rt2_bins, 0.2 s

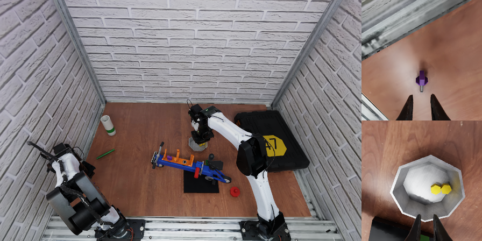R 397 -49 72, 6 3 -100, 37 -93 0, 16. L 180 484 71, 5 9 -99, 90 -44 1, 22. Camera -115 66 891, 63 -1 -78, 1 -100 2

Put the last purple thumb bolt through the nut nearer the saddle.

0 128 128 128 128 128 128 213 128 127 128 129 128 128 193
